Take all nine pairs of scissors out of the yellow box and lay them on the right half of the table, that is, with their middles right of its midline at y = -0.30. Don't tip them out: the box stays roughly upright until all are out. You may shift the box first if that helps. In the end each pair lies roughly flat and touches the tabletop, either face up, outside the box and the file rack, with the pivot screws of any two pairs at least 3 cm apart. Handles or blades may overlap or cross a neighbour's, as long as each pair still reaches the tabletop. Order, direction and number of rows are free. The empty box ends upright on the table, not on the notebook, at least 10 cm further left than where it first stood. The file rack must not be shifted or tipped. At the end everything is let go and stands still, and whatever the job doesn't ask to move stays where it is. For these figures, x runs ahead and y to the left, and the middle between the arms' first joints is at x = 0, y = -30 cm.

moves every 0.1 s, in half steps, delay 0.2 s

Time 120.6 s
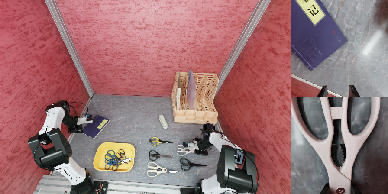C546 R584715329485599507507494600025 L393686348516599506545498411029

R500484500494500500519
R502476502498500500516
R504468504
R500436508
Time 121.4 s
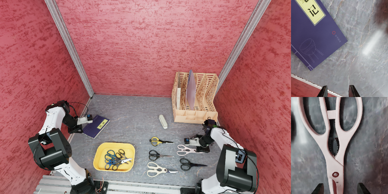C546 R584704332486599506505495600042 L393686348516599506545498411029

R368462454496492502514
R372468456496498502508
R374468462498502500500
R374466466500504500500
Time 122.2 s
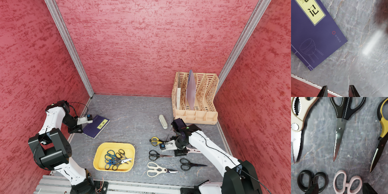C546 R540692321484599503481494598055 L393686348516599506545498411029

R375466484504504500500
R373466484504504502500
R371464484504502502500
R371466484504502502500
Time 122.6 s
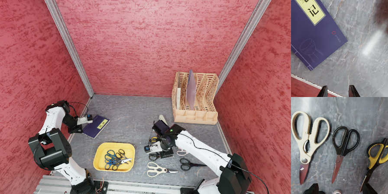C546 R515687316484599504474492596055 L393686348516599506545498411029

R371466482504500502500
R371480480504500502500
R373494478506498500500
R395512481504500500500
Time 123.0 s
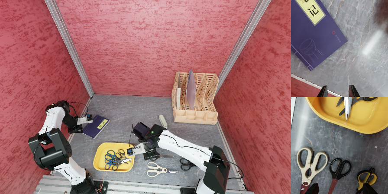C546 R496683313482598505469490594055 L393686348516599506545498411029

R415522486504500500500
R432524493
R430522497504502504500
R424530493504500506500
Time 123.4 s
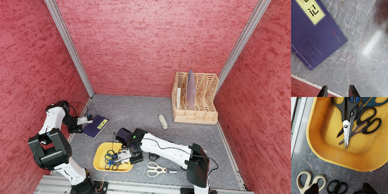C546 R481688309485599504464491593055 L393686348516599506545498411029

R420540492504498508500
R430536495506500508500
R438526499506502508500
R454506504506504510500
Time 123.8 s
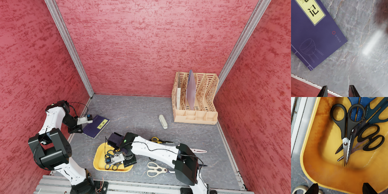C546 R473695307487599504461491592055 L393686348516599506545498411029

R466494508504504510500
R476490507504504510500
R478490507504504508500
R478492507504504508500
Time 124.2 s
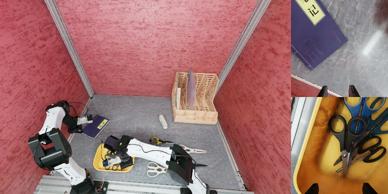C546 R470697307486599505461490592055 L393686348516599506545498411029

R480492507502504508500
R482494505502504506500
R488498503
R494500500
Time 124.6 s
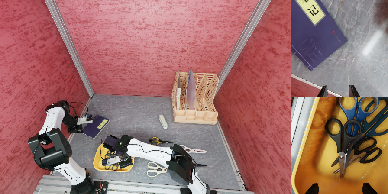C546 R468696308483598506462488592055 L393686348516599506545498411029

hold
hold
hold
hold
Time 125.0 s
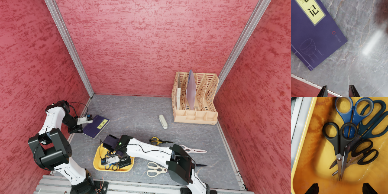C546 R467696308483598507463487592055 L393686348516599506545498411029

R496522498500500500485
R492542498498502502485
R490562498498502502491
R494574496
R492560500
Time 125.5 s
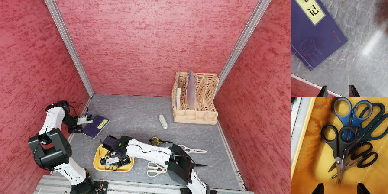C546 R466701308482598507464487592041 L393686348516599506545498411029

R492542504
R492524506
R498518506
R502516504
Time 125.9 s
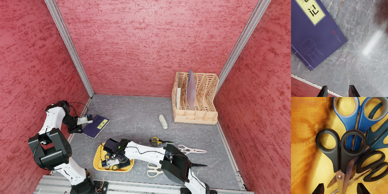C546 R464707308482598507464486592041 L393686348516599506545498411029

R506514502
R510512502
R510510502
R510510502
